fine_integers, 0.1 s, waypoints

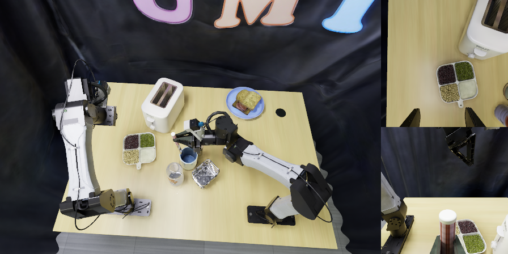R 217 105 293, -4 100 -9, 100 4 -1, 13. L 279 359 320, 48 0 -88, -1 -100 0, 49. Camera -100 44 1002, 46 1 -89, 6 -100 1
21691,10471,29327,-12537,-12836,-11299,1250,27922,35872,32026,-30418,139,-7737,4937

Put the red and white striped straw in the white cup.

22633,10293,28978,-12839,-12650,-11469,630,27981,35841,31948,-30361,256,-7666,4966
